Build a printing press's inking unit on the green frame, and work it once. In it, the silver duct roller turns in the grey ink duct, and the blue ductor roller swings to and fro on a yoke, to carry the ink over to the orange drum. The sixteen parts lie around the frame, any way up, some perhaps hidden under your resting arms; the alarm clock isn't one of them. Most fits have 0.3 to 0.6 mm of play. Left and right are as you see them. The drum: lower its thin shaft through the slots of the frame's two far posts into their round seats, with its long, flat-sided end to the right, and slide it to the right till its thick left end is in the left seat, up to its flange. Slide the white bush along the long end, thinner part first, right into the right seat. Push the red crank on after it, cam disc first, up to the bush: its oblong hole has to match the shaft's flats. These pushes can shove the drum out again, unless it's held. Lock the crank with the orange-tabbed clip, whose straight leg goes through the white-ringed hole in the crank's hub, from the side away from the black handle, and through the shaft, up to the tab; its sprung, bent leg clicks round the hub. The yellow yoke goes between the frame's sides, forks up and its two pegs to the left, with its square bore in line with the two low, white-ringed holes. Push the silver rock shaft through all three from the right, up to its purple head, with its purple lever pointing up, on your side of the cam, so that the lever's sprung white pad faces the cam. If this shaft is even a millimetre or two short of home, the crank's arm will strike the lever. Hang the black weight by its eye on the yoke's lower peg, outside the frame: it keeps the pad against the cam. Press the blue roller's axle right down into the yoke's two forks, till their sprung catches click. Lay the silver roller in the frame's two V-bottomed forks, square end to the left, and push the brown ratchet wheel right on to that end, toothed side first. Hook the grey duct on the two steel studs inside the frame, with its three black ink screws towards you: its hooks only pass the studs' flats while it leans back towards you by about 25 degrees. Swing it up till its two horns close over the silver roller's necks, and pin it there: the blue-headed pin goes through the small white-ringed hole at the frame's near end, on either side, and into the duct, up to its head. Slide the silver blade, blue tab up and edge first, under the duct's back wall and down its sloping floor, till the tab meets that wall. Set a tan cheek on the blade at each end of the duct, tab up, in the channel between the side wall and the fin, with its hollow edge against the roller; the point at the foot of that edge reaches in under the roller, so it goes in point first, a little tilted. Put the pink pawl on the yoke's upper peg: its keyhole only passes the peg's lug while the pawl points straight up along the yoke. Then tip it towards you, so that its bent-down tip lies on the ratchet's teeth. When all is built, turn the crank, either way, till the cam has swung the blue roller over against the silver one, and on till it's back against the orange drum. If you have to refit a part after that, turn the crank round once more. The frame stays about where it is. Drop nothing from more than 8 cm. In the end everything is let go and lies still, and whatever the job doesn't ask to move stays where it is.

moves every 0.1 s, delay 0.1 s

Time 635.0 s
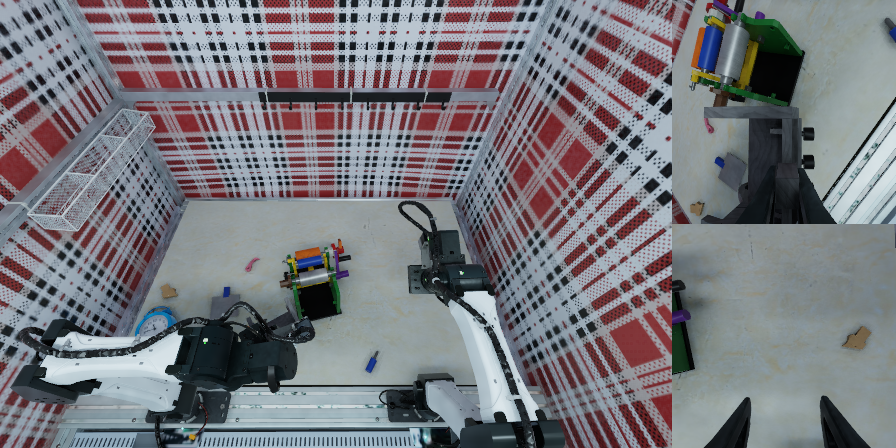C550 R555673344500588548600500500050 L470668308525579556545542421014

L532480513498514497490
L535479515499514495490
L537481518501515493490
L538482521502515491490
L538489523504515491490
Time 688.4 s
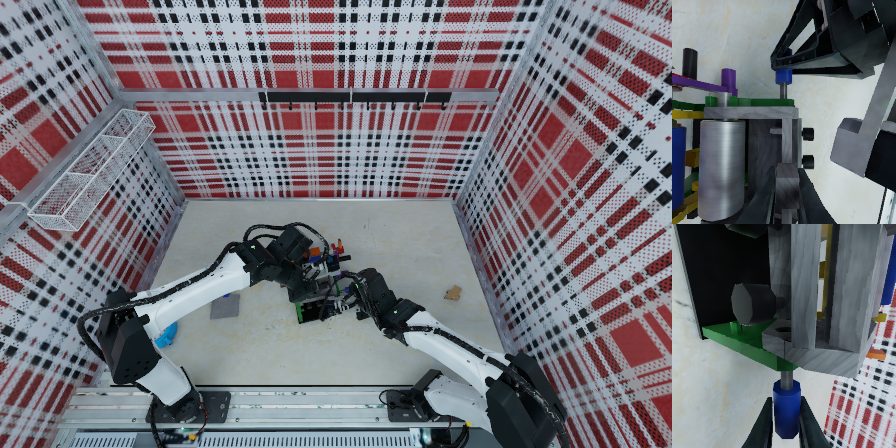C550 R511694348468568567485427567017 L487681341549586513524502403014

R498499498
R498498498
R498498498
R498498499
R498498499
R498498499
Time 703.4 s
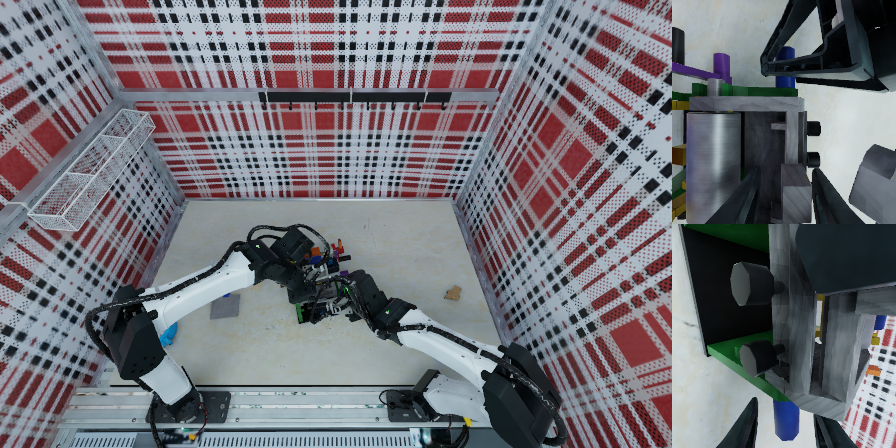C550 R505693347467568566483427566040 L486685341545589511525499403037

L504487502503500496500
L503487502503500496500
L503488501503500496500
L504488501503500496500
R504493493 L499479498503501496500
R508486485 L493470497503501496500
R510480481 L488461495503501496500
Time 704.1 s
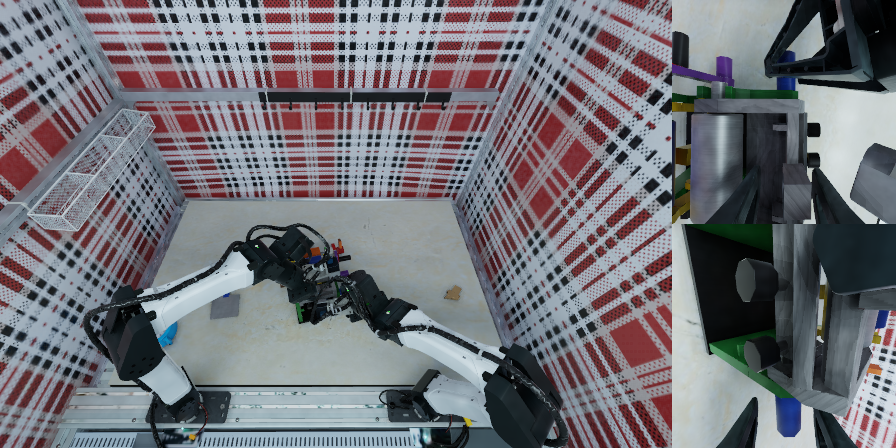C550 R507692345468568566483427566040 L485683340546588511525500403037

R510480479 L485456494503501496500
R509485482497502500500 L486461494502501497500
R509486485497503500500 L488469492
R512486493496510505500 L482482495497497500500
R516486498494516509500 L475491498495492501500
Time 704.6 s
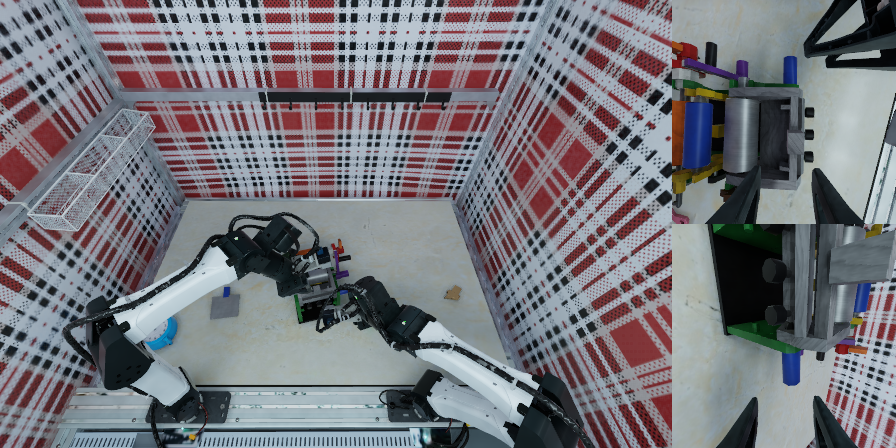C550 R511686338469568566485428567040 L480672340547587514527502404037

R519487502493520512500 L467498503493486502500
R520487505493523514500 L464503505492481502500
R521487506493524514500 L461510505491479504500
R521487506493524515500 L460515505490477505500
R521486506493524515500 L460516507490476506500
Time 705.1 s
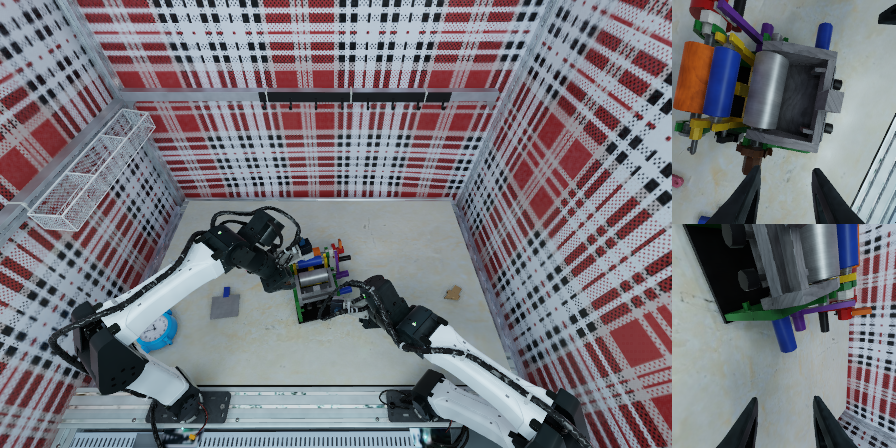C550 R519684338477570567512434574040 L467674344539590516547495412037

R521486506493525515500 L459515507491476506500
R520486505493524516500 L459514507491476506500
R520487505493524516500 L459515507491476506500
R520488504493524516500 L459515507491476506500
R518487504493523516500 L459516506491476506500
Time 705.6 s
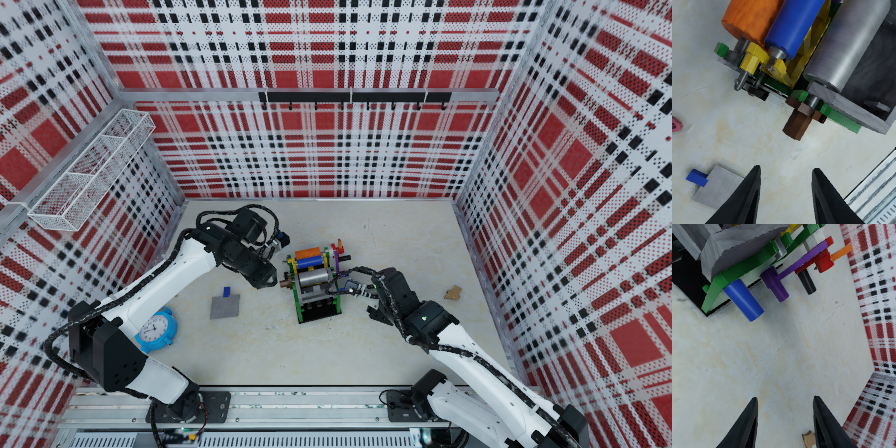C550 R529681340487573567544444570040 L452680350528595516572490431037

R517487504493523516500 L460518506490476506508
R517488504493523516500 L460519506489476507508
R517489503493522517500 L460521507489476507500
R516491503492522516500 L460523506488476507500
R516491503492522517500 L460522506488476507500
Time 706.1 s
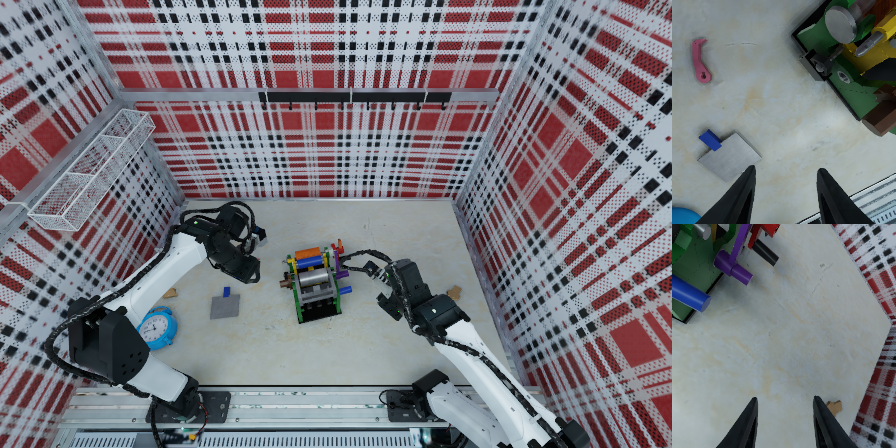C550 R538678341495576565572457555040 L436686355517598514590490458044

R515490503493522517500 L460522505488476507500
R515491503493522517500 L460521506488476507500
R515490503493521516500 L460519507489476507500
R515490503493521516500 L461517509489476507500
R514491503493520516500 L462514509490477507500
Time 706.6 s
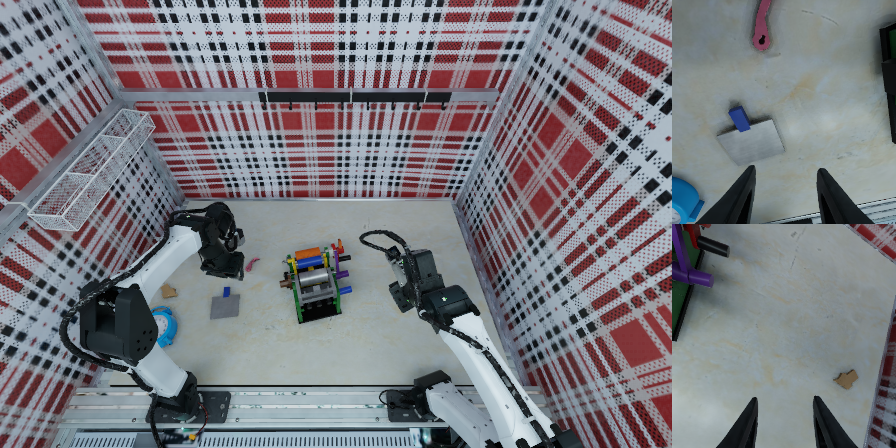C550 R546676342501581559591474534040 L421694359508600504599493489044

R508493502495514513500 L473509505493483506500
R506494502495513512500 L479512501494487505500
R505493502496512511500 L485514499494490504500
R506492504496512510500 L486517500494491504500
R504492504497510509500 L486517500495492504500
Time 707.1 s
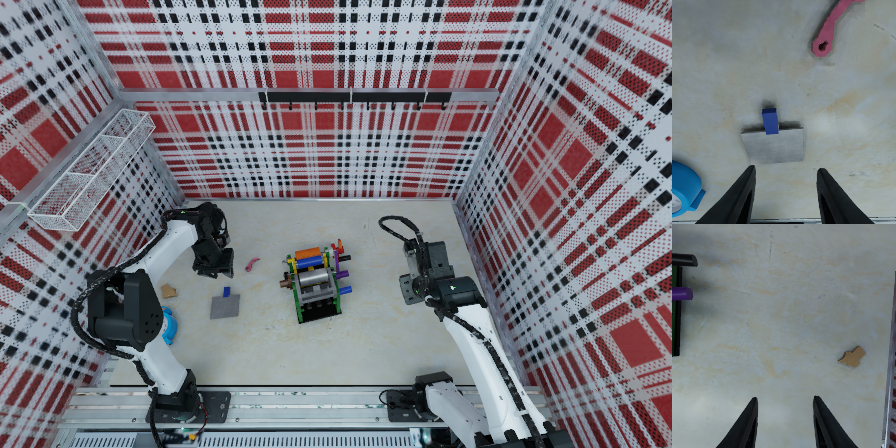C550 R552675343503584554598487516040 L413699361503600499600497506044

R503493503497508508500 L491515499497494503500
R502494503498507508500 L494514498498497502500
R502494503498507507500 L496515496497498502500
R502493504499506507500 L497515496497498502500
R502493504499506507500 L497516496497499502500
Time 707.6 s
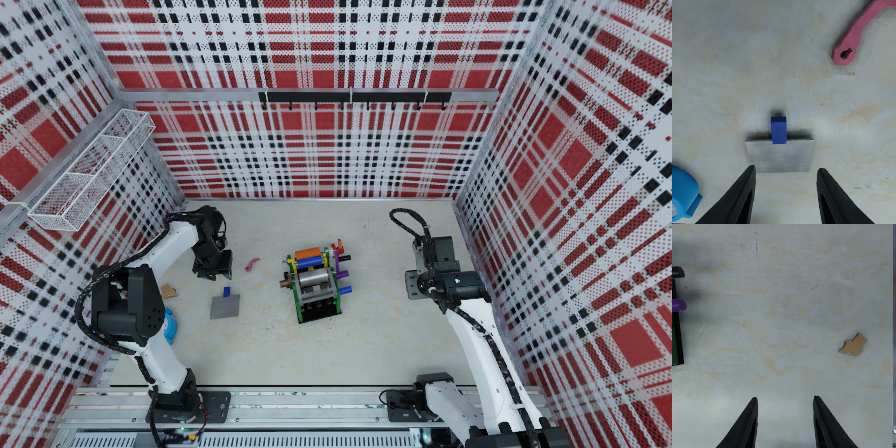C550 R554674343503586550600493507040 L411702362502600499599498510044

R503493504499506507500 L497516496497499502500
R501493504499505506500 L497515496497499502500
R499494504499503505500 L497511496497499502500
R497494504500501504500 L497509496497499502500
R497495504500501503500 L497507495497499502500
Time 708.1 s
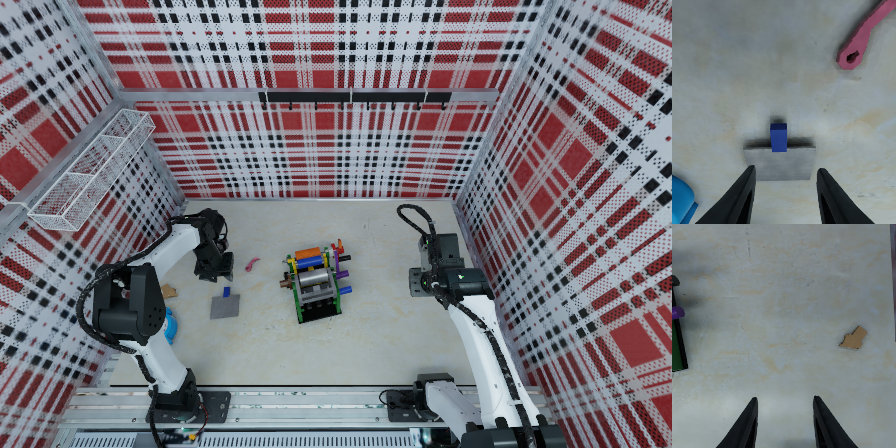C550 R556674343502587549600497501040 L411705363502600499599498510044

R497495504 L497507494496499502500
R498494504 L497507494496499502500
R498494505 L497507494496499502500
R498494505 L497507494496499502500
R498494505 L497507494496499502500
R498494504 L497507494496499501500
R498494504 L498506494496499501500
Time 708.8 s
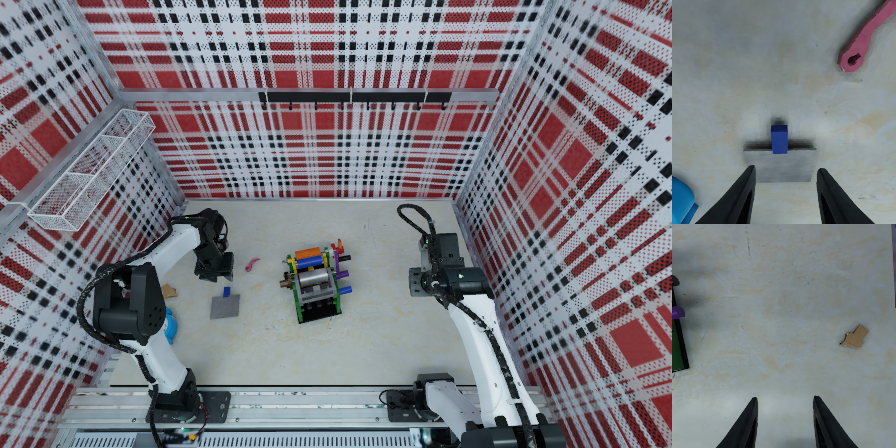C550 R555674343502587549600498500040 L411706363501600498599499511044

R498495504 L498503494
R498497503 L498502495
R498497503 L498501495
R498497503 L498501495
R498497503 L498501495
R498497503 L498501495
R498497502 L499501495
R499498502 L499501496
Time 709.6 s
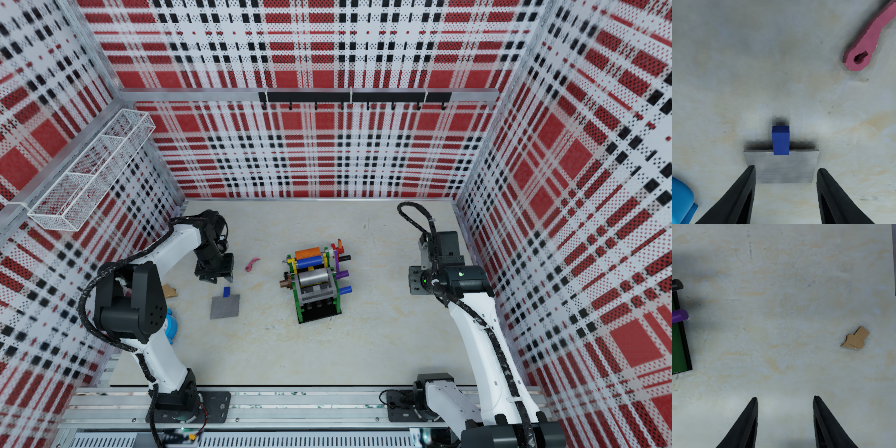C550 R555673343501587549600499500040 L411706362501600497599499511044

L499501496
L499501497
L500501497
L500501497
L500501498
L500501498
L500501498
L499511496
L498518494
L498518495
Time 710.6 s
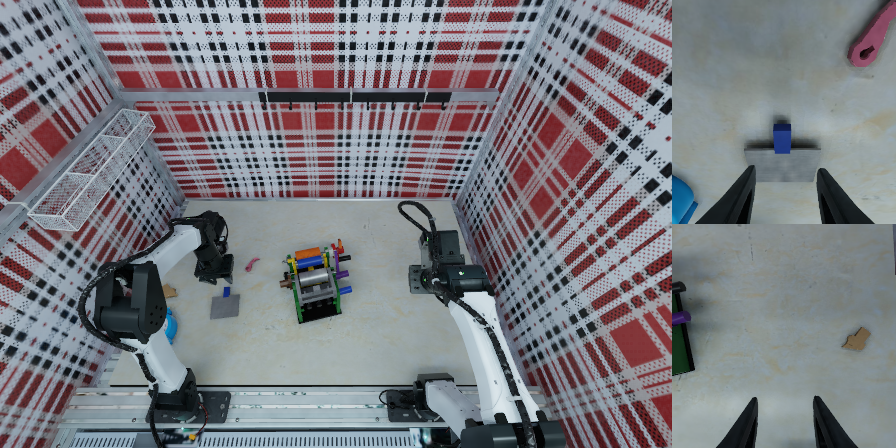C550 R555673344501587549600499500040 L410709360501600495599500511044

L498516500
L499514505502500500500
L499514504
L499513504
L500511503
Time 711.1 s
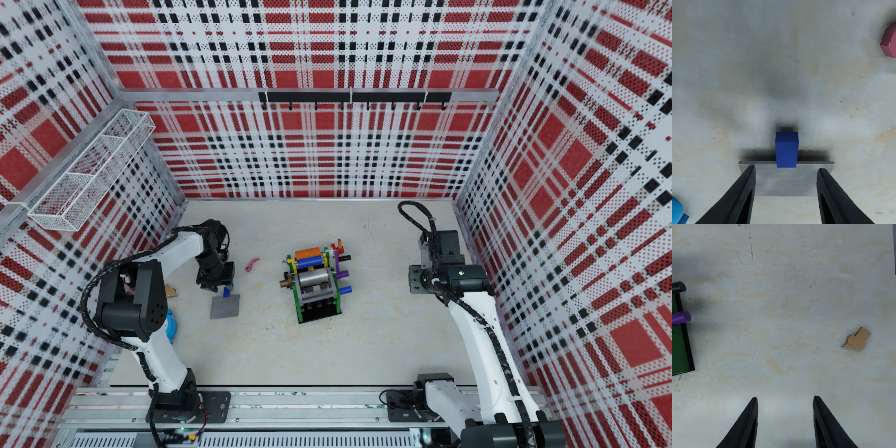C550 R555673344501587549600499500040 L410715358501600493599500512044

L500510504
L500510504
L500511503
L500508503
L500505503
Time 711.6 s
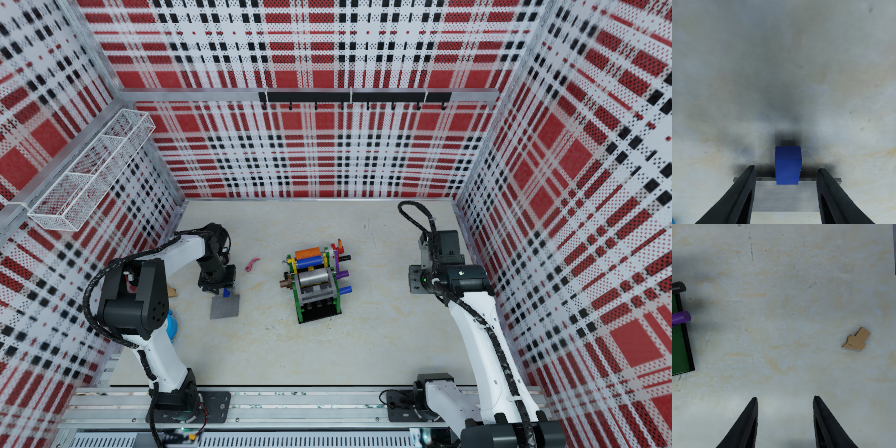C550 R555673344501587549600499500040 L410718358501600494599500512044

L500502504
L500501503
L500501502
L500501502
L500501502
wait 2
L500501501500500500460
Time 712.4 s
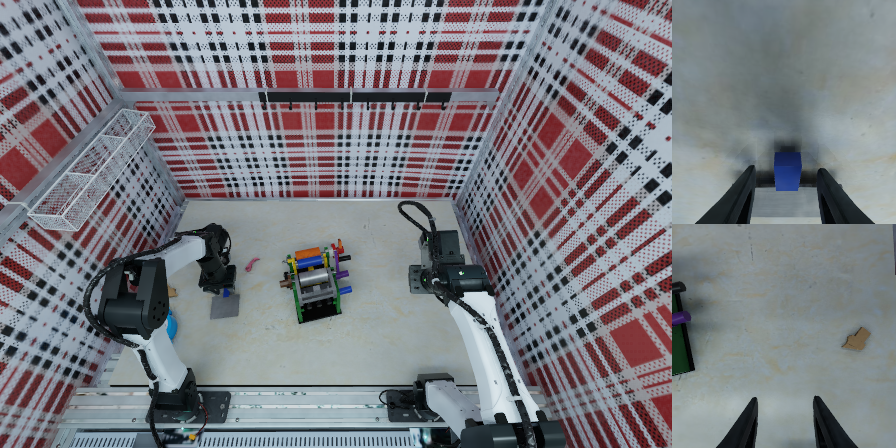C550 R555673344501587549600499500040 L410719359501600495599500512044

L500501501500500500460
L500500501500500500477
L500500501500500500484
L500500501500500500484
L500500501500500500484
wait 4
R495487499502497501500 L500488500
R489475498504494503500 L500476500
